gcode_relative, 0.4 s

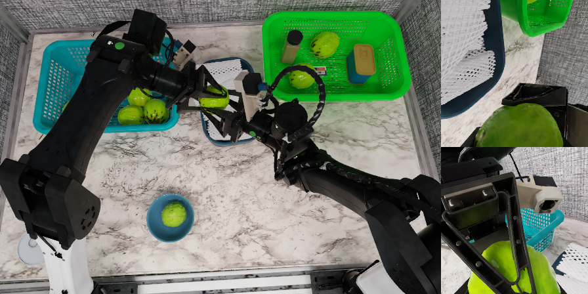R 415 1 178, 58 81 -10, 76 -58 -30, 58. L 418 5 183, -13 -82 -55, 3 -56 83, 60. Camera 143 5 750, 28 -2 -96, -5 -100 0

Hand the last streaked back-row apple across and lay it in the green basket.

T1 G91 G1 X-0.6 Y-0.4 Z-0.8 A0.0 B-0.3 C0.1 S17.2
T2 G91 G1 X1.1 Y0.9 Z0.3 A0.1 B-0.1 C0.2 S92.8
